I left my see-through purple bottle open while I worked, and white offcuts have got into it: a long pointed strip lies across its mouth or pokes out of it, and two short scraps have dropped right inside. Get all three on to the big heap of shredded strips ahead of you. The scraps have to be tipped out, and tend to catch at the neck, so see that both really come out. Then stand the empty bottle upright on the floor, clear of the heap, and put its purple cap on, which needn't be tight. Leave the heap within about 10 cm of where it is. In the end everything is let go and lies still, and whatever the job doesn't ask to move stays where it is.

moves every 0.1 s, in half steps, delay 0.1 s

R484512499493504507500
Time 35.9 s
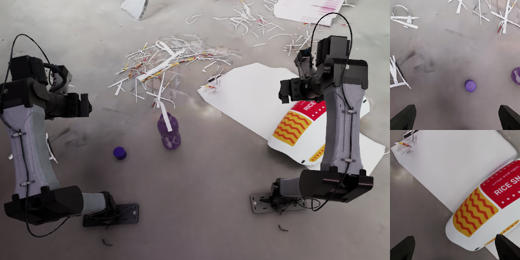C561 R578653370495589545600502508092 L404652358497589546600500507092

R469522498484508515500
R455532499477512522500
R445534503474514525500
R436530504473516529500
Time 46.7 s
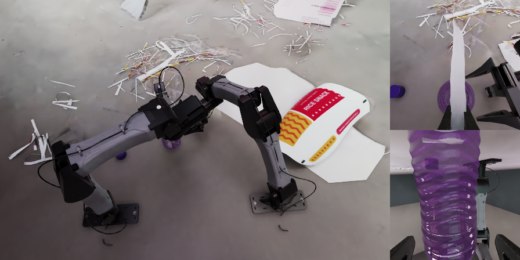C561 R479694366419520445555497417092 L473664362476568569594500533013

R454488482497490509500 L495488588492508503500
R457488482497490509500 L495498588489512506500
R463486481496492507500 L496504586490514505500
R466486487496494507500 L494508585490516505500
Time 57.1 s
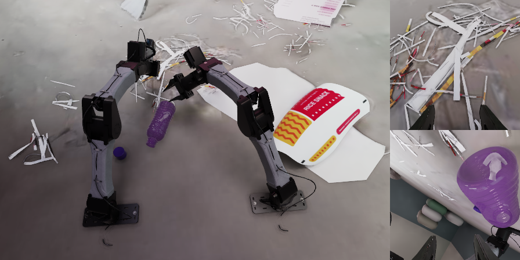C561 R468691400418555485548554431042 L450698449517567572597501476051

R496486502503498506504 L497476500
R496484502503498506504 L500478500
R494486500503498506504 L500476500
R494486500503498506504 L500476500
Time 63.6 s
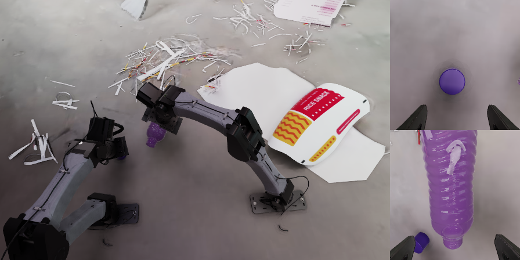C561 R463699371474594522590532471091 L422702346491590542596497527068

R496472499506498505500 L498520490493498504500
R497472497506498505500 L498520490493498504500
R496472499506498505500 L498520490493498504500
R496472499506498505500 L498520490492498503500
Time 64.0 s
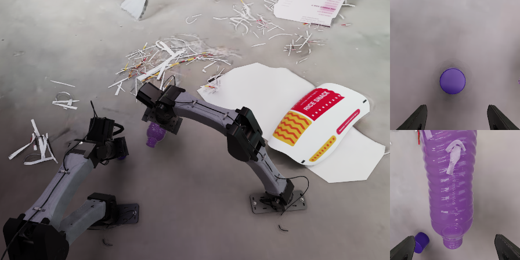C561 R463699371474594522590532471091 L422702346491590543596497527068

R496472499506498505500 L498520490492498503500
R496472499506498505500 L498520490492498503500
R496472499506498505500 L498520490492498503500
R496472499506498505500 L498520490492498503500
R496472499506498505500 L500520492494498503500
R496476499504498504500 L498514493
R496486499 L499506499
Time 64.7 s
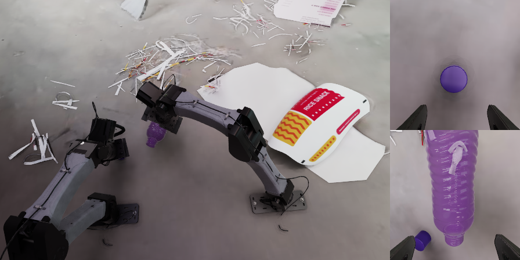C561 R463697371473593523590533471091 L422704344490591540596499527068

R497496500 L499502501
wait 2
R488520508
R479542513501500499500
R472566518500500497500 L496526513
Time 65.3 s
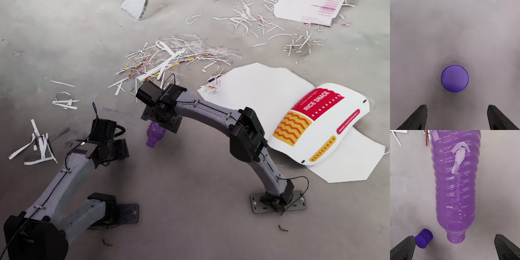C561 R462695372470592525589536473091 L421705344489591540596499528068

R472590518497500492500 L494546524
R479590513494500489500 L492542514
R481586512494500489500 L490540510493502502500
R479568513497500494500 L491534516
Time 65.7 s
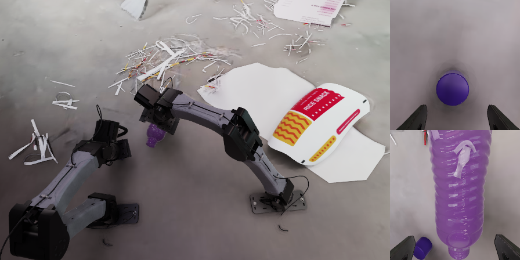C561 R459703373473593524590534472091 L421710347489591540596499528068

R478562515 L491536516
R483558512 L493530507
R488558510498500493500 L495522509
R489556509497500494500 L497520509
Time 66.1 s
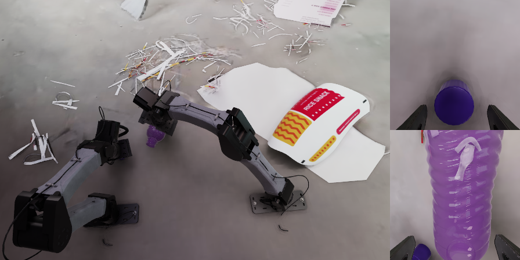C561 R457707374473593524590534472091 L420716350487591540596501529068

R488554510 L499520507
R489554509497500494500 L499520504
R489554509497500494500 L497518506
R490550507 L499514504
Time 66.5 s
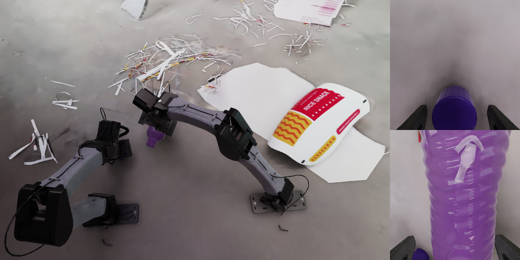C561 R456710375473593524590533473091 L419718351487591540596501529068

R492546509 L500512503
R493542507 L502512504
R493542507 L502510504
R493542507 L501506501
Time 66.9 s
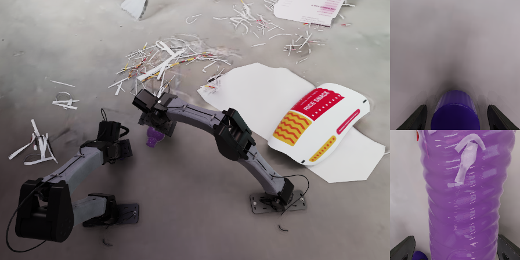C561 R456711375473593524590533473091 L419720352487591540596502528068

R495542506
R495540506
R495540506
R495540506
R495540506
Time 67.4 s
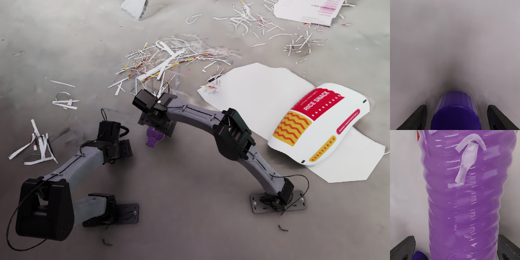C561 R456711376473593525590533473091 L419721352487591539596502528068

R495540506
R496540504497500494500
R496540504497500494500
R496542504497500494500
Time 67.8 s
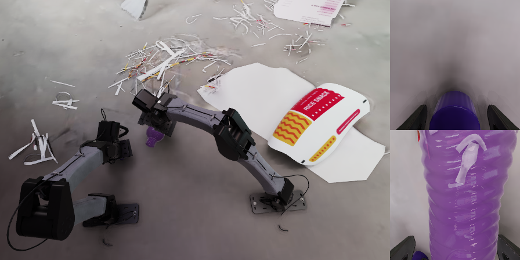C561 R456711376473593525590533473091 L419721352489591539596500527068

R496542504497500494500
R496542504497500494500
R496542504497500494500
R496542504497500494500
R499536504
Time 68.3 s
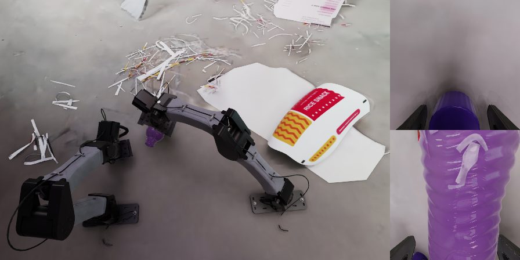C561 R455713376474593524590533473091 L419721352489591539596500527068

R500522503
R497502503
R497494503
R497494503
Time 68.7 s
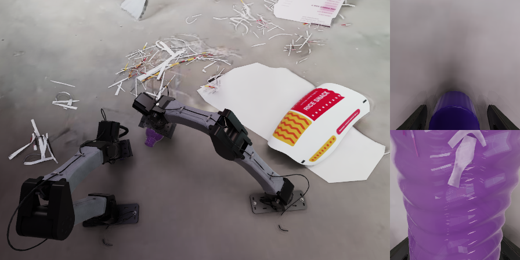C561 R455717376476594523591530473091 L419721352489591539596500527068

R499496504
R499496504
R497496503
R500498503
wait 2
R500500503500502500493 L500500500501500499493
R500500503500502500493 L499500501501500499493
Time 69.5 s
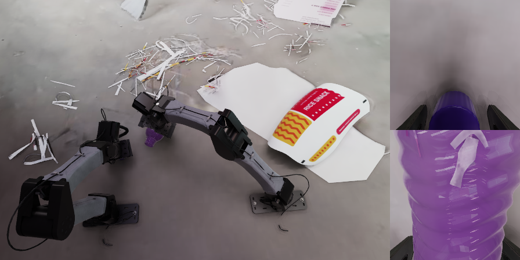C561 R455716376475594523591531473090 L419721352489591539596500527066

R500500503500502500486 L500500500500500500486
R500500503500502500486 L501502499500500500486
R500500503500502500486 L503502497500500500486
R501500501500502500486 L503502497500502500486
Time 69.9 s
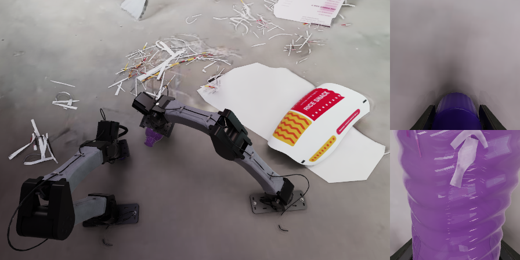C561 R455716376475594523591531473079 L419721352489591540596500528047

R501500501500502500493 L501502496500502500486
R501500501500500500493 L503502497499502499486
R501500501500502500493 L501502496499502499493
L501502496500500500493
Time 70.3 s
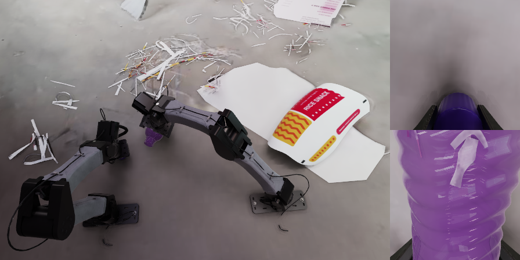C561 R455716376475594524591531473079 L419721352489591540596500528045

R501490501500500503490 L501492496500500500493
R500482500499500504490 L501484496
R501456499499500510490 L501462496
R501432499498500514490 L503438500
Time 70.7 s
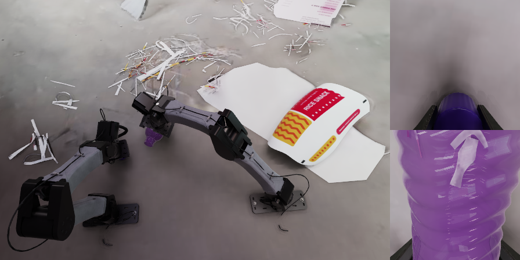C561 R455716376475594524591531473079 L419721351488592538596501528045

R501406499498500520490 L503416514507502498490
R498378496498500526490 L504402525513502498490
R496382496499500524490 L504428523513502498490
R496398502501500523490 L505454518511502500490
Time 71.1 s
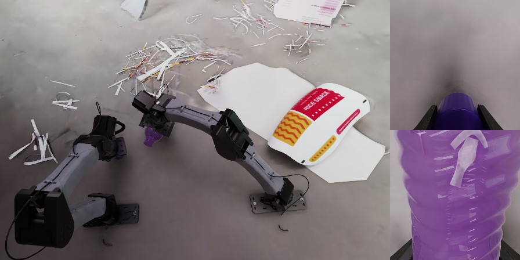C561 R455712375473594522591532473079 L419712350488593536596501528045

R499422504502502518490 L503474511508502500490
R503440503500502514490 L503476508507502498490
R504444504499502513490 L505476510507502498490
R504444504499502513490 L503476511507502498490
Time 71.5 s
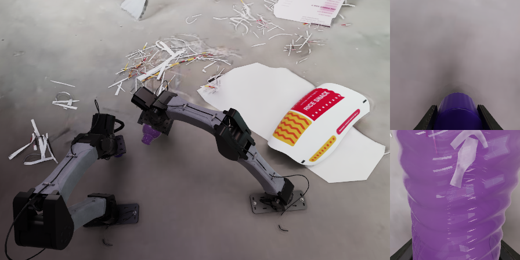C561 R454708375470593522590535474079 L419710351488592537596501528045

R503444506500502514490 L503476511508502500490
R503444506500502514490 L503476511508502500490
R504444504500502514490 L502476510506502500490
R504444504500502514490 L502476510506502500490
R504444504500502511490 L503476511508502500490
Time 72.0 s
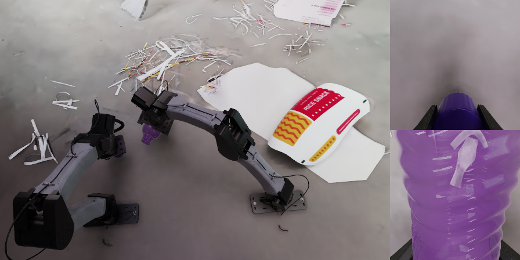C561 R454708375470593522590536474079 L419710350488592536596501528045

R506446503500502511490 L503476511508502500490
R504444504500502511490 L503476511508502500490
R504444504500502511490 L503476511508502500490
R504444504502502513490 L503476511508502500490
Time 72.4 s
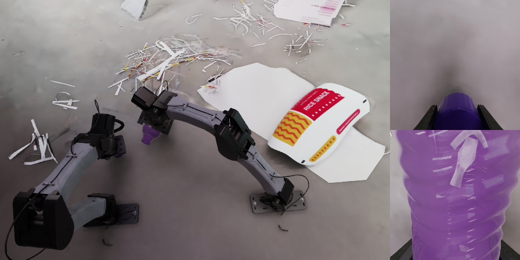C561 R454708375470593522590535474079 L419710350488592536596501528045

R503444506500502514490 L503476511508502500490
R503444506500502514490 L503476511508502500490
R503444506502502513490 L503478511506502500490
R504444504502502513490 L502486507
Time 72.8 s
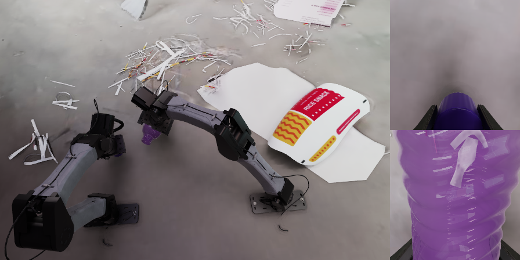C561 R454708374470593522590535474079 L419709351489592538596500528045

R503444506502502513490 L503494503
R504444504502502513490
R504444504502502513490
R504444504502502513490
R503444506502502513490
R504444504502502513490
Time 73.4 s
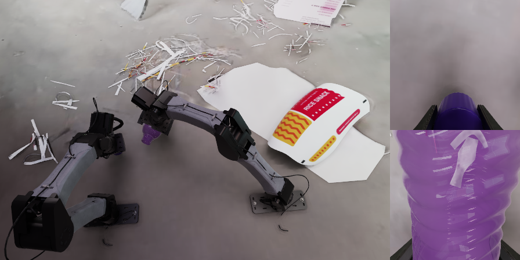C561 R454708375470593522590536474079 L419707352489591539596500528045

R504450504500502511490
R503458503499502510490
R504466501499502507490
R504466501500502508490
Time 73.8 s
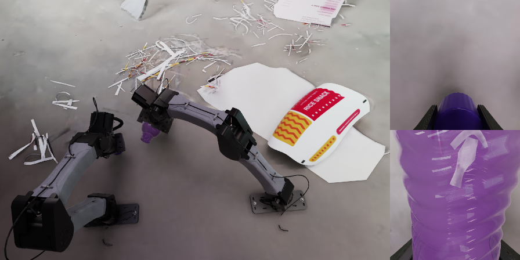C561 R454705375468592522589537474079 L419707352489591539596500528045

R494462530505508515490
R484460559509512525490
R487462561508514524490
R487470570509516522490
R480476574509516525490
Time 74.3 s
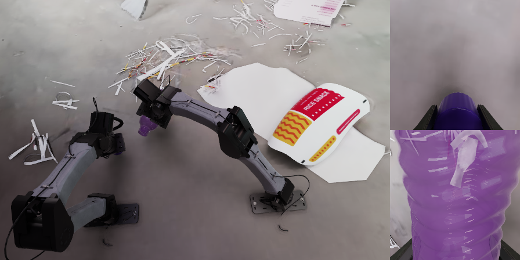C561 R452702383460587529584547472079 L419707352489591539596500528045

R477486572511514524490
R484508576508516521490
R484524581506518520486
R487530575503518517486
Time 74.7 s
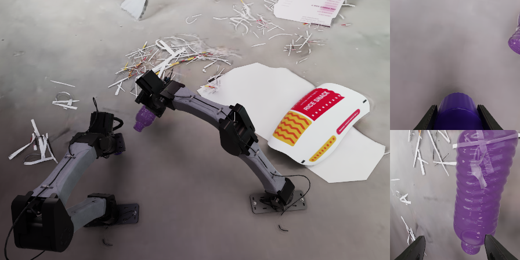C561 R447695395449576540572563472065 L419707352489591539596500528045

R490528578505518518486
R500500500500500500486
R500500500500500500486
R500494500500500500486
